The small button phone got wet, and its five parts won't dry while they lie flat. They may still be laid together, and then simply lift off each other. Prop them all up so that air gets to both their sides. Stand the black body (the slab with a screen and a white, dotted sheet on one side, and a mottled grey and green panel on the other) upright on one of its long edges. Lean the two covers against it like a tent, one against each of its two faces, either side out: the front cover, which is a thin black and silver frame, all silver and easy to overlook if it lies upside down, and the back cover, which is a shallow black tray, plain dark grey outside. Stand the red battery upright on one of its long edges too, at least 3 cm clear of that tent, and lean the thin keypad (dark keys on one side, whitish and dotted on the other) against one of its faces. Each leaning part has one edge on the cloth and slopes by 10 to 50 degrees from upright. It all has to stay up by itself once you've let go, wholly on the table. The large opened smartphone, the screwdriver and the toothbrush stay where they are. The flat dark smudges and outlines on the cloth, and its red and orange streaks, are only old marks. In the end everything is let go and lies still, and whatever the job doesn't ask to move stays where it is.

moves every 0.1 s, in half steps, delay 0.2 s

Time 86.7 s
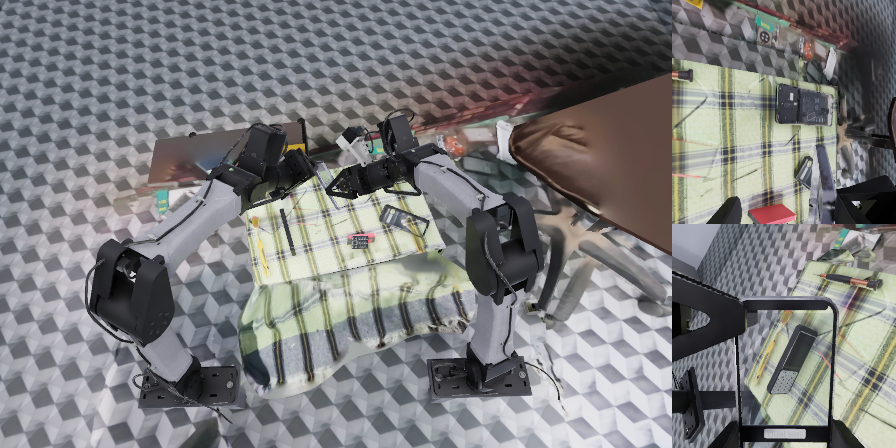C562 R498698377417555506548566558052 L484692385543571556575437520056

R502508500 L539486525509506491500
R502508500 L539486525509506491500
R502508500 L539486525509506491500
R502510498 L535488520507504491500
R502510500 L524488511505504491500
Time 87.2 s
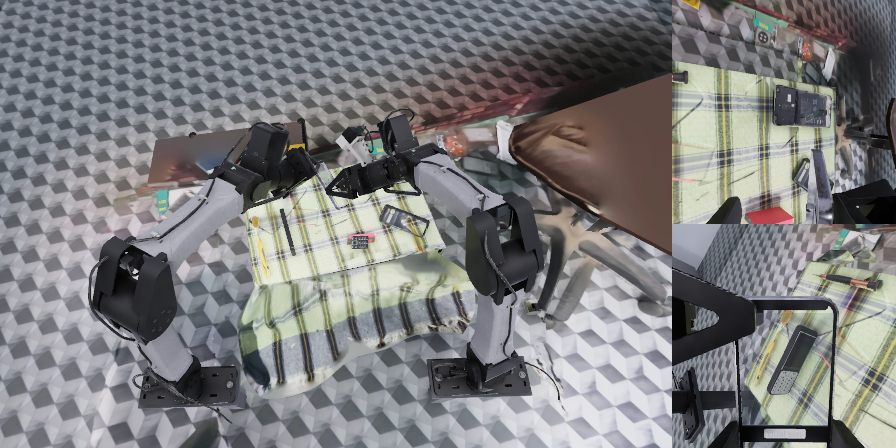C562 R498698377417555506548566558052 L485692387544570556575437520056

R502510498 L513488508505502493500
R502510498 L505492505
R502508500 L501496504
R500508500
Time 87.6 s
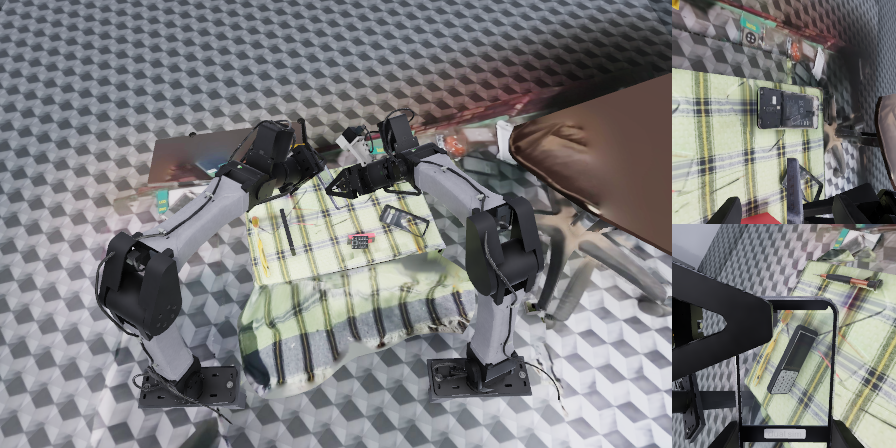C562 R498698377417555506548566558052 L489691389548567558573434516056

R500508500 L498504498
R500506500 L496504499
L496504499
L498504498
